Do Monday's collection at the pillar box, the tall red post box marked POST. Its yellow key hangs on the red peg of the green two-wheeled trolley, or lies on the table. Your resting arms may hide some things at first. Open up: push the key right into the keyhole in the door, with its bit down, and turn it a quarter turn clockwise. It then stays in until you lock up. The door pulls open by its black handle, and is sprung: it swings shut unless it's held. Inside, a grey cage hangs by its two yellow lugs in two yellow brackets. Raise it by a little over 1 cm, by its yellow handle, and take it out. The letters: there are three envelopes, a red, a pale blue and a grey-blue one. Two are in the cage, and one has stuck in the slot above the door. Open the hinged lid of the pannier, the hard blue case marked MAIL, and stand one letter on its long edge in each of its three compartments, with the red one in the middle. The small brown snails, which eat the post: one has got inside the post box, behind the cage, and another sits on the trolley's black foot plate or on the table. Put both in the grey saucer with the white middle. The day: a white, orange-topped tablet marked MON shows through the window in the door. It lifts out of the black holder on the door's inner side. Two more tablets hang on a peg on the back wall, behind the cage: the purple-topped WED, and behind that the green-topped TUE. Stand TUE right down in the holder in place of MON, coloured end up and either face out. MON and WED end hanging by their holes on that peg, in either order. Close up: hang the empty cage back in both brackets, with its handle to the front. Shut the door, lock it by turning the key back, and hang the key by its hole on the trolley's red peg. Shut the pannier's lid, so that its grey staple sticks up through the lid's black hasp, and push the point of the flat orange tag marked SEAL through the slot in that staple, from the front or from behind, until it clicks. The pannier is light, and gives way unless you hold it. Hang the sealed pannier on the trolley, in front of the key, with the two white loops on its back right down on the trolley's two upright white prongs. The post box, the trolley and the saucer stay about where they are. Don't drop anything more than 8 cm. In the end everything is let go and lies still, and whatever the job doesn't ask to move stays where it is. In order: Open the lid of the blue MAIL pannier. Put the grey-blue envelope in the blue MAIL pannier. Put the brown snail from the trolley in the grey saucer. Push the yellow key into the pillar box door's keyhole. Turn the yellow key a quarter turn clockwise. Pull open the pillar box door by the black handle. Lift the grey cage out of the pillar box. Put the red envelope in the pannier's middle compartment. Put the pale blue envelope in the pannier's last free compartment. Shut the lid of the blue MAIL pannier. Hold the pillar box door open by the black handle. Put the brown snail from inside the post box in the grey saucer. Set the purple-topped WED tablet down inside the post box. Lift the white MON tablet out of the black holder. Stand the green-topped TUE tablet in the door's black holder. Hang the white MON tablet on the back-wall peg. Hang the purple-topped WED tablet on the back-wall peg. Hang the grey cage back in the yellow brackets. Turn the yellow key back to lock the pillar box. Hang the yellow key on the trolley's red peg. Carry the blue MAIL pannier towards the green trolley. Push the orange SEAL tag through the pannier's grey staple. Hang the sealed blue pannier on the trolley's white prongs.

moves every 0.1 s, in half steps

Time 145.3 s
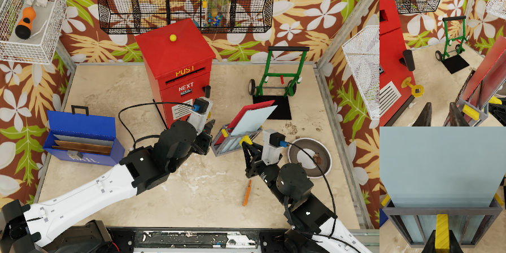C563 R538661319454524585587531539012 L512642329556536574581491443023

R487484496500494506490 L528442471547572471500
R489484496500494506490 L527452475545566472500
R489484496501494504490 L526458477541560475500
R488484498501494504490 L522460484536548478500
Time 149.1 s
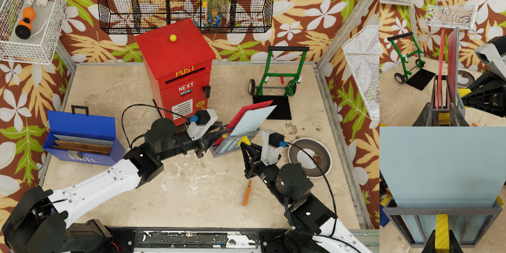C563 R537661318452523584586532540012 L522645325590514542543496410023

R497488501 L535474515499496491500
R497488501 L532468517501496490500
R497490501 L524474512501496492500
R497490501 L520478510502496494500
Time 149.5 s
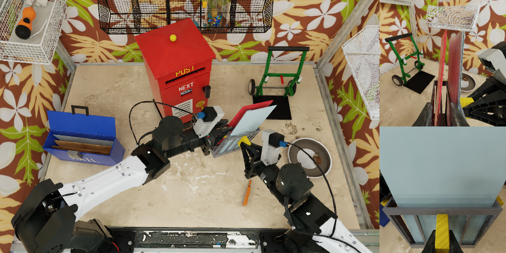C563 R537661318452523584586532540012 L526645327590513542543494410023

R499490502 L520476509502498494500
R499490502 L524476510502498494500
R499490502 L524480510
R499490502 L524480510
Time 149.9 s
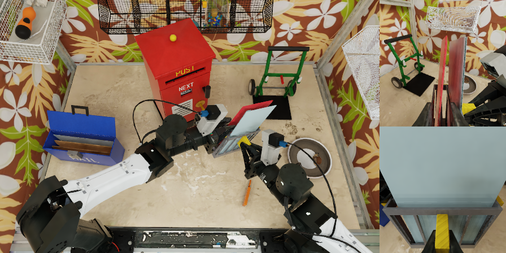C563 R537661318451523584586532540012 L528644328590512542543495410023

R499490504 L520482509
R499490502 L515484507
R499490502 L510486503
R499490502 L508486502
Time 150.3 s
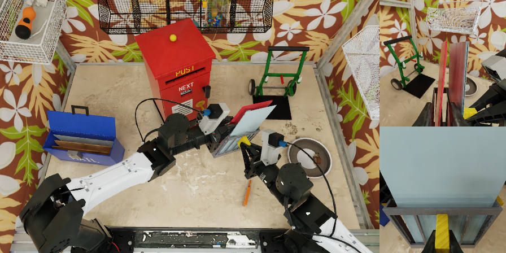C563 R536661318451523584586533540012 L529644328590512543543495410023

R499490502 L508486502
R499490502 L508486502
R499490502 L508486502
R499490502 L508486502
R499490502 L508488502
R499492502 L504492501
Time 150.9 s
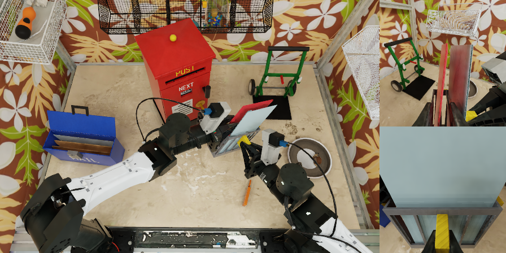C563 R536660318451522584585533541012 L530642329590511543544494410023

R499496502
hold
hold
L502500501500500500478
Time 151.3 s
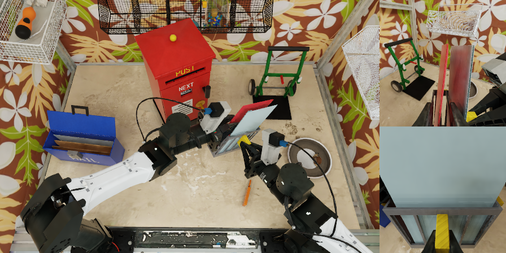C563 R536660318451522584585533541012 L530642329590510543544494410015

L502500501500500500478
L500500500500500500492
L506500489
L506500489
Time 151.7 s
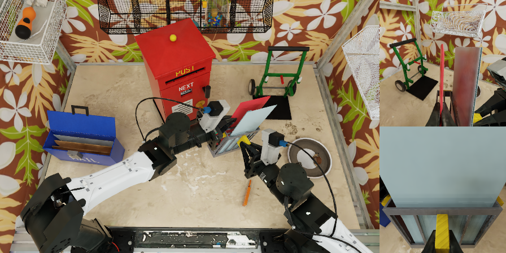C563 R536660318451522584585533541012 L529642330588510546547495412003

L506500489
L506500489
L506500489
L506500489
L506500489
L516466497
L526432504
L534402511
R499506497 L539390510
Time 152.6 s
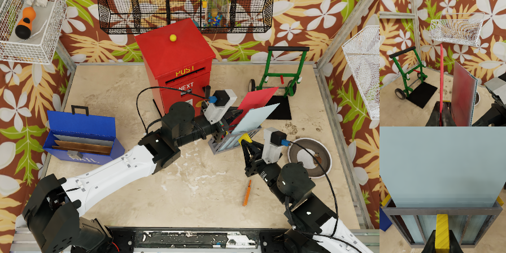C563 R537657319452519586585533540012 L533630332589508545546495411003

R497512495 L534402513
R497518495493496496490 L533418515494502505498
R497520495493496496490 L533424515494502506498
R497520495493496496490 L532426517493500508498
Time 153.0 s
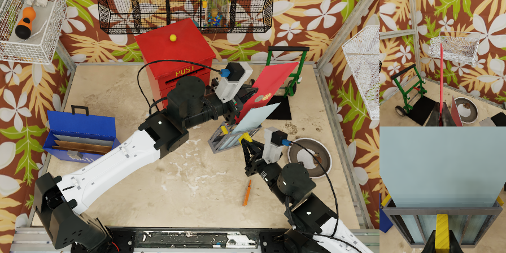C563 R537657319452519586585534541012 L539611335589505544545495411003

R496520492493496496490 L520460510493500508498
R497520495493498496490 L506498508493498510498
R501520496493500496490 L494534513492496512498
R501520496493500496490 L493536517492494512498
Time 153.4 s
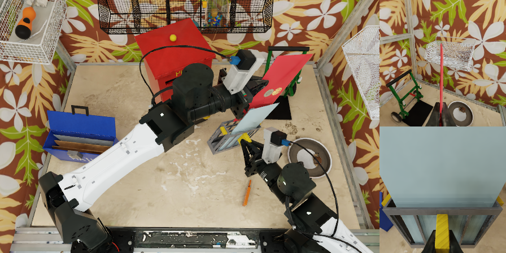C563 R536657319451519585585534541012 L542605334590507542543494410003

R501520496493500496490 L493526517496494507498
R501522496493500496490 L493520517498494506498
R501522496493500496490 L493516517498494506498
R501520496493500496490 L493518517498494506498
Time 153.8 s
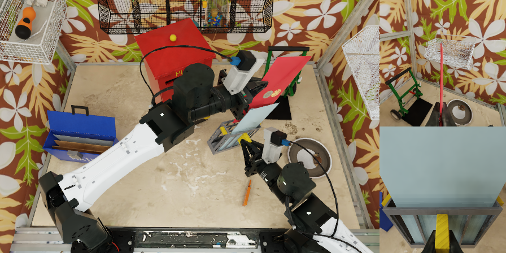C563 R536657319451519585585534541012 L542606334590508542543493410003

R501520496493500496490 L493516517500494506498
R501522496493500496490 L493514517501494504498
R501522496493500496490 L493514517501494504498
R501522496493500496490 L493512517501494504498
R501522496493500496490 L493512517501494504498
R501522496493500496490 L493514517501494504498
R501522496493500496490 L493512517501494504498
R501520496493500496490 L493512517501494504498
R503520499493500496490 L493512517501494504498
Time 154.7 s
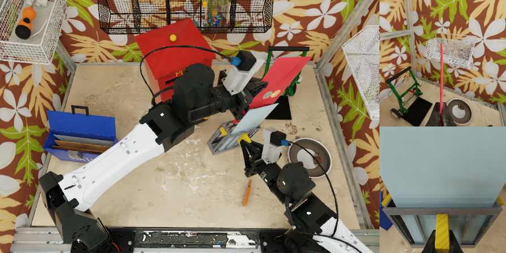C563 R536658319451520585585534541012 L542606334590509542543493410003

R503516499 L493512517501494504498
R503512499 L493514517501494504498
R503508499 L493512517501494504498
R502508501 L493510515
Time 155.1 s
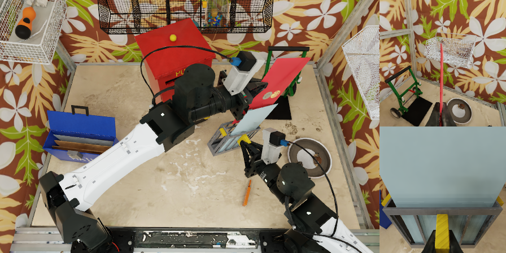C563 R536658319451521584585533541012 L542607334590510542543493410003

R502508501 L493508515
R502506501 L493506515
R503506499 L492504512
R502506501 L492504512
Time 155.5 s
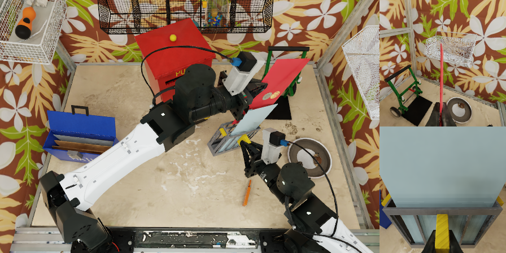C563 R536658319451521584585533541012 L542608334590510542543493410003

R502506501 L492502512
R502506501 L492502512
R503506499 L456464520501488498498
R503506499 L418424526498480493498
R502506501 L382392521495472490498
R502508501 L354362510495468484498
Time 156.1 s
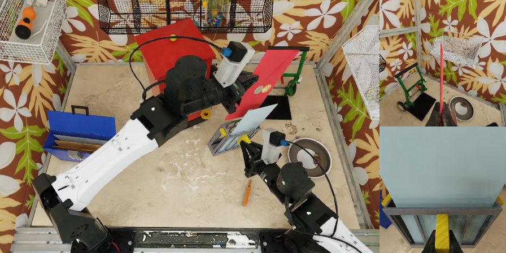C563 R536658319451521584585533541012 L534603338587512547549489413003

R502506501 L337360492493466483498
R502506501 L333376484486464485498
R502506501 L328418485476460488498
R502506501 L328454487467458492498
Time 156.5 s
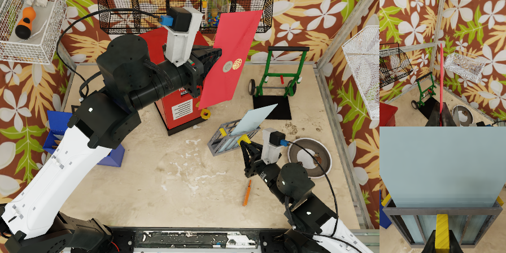C563 R536658319451521584585533541012 L510582336579506561560480423003

R503504499 L326494486456454492498
R503504499 L325512484452450493498
R502506501 L326534478446446491498
R502506501 L325548476445444489498
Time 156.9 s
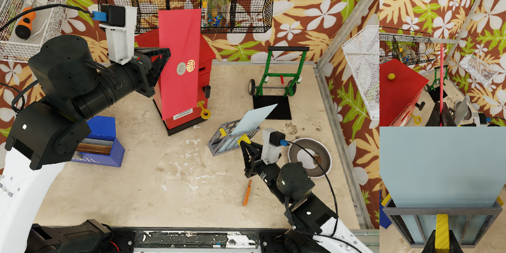C563 R536659319451521584585533541012 L484582334564518575575462445003

R502506501 L329566477444438486498
R502504501 L335578479444436484498
R502504501 L345594480444432484498
R502504501 L349602486446430485498
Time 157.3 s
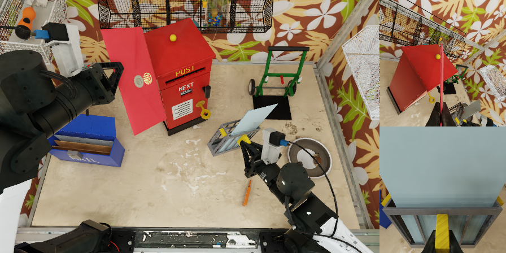C563 R536659319451521584585533541012 L459591332541534585582446482003

R502504501 L353602487449428484498
R502504501 L355598487452426485498
R502504501 L358596484457424484498
R502504501 L361594483460424487498
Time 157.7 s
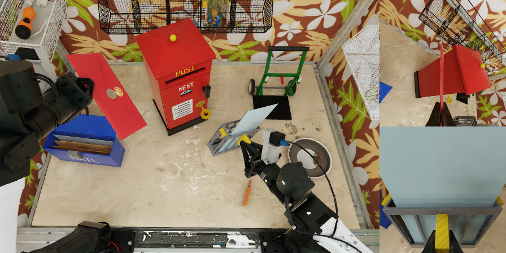C563 R536659319451521584585533541012 L438605331514552584576440525003

R502504501 L361596481459422489498
R502504501 L362596479461422492498
R503504499 L365604476458424493498
L367614475453424496498
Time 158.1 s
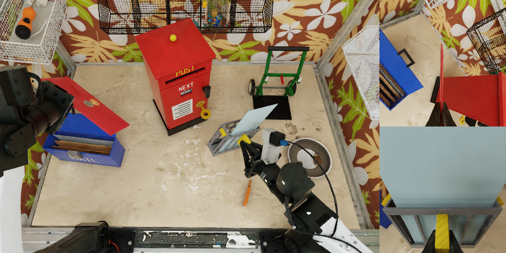C563 R536659319451521584585533541012 L419618330488567573556444561003

R502504501 L372620468450426499498
R502506501 L376622461448426500498
R502506501 L386616451447432502498
R500504500 L396608446449438503498
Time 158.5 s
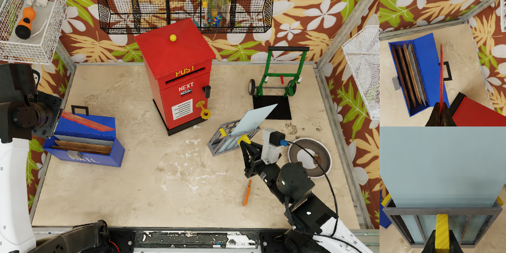C563 R536659319451522584585533541012 L402635328470583548529460587003

R502504501 L417590444455450504498
R502504501 L432576443460458506498
L457548451470472507498
L471526459479482506498
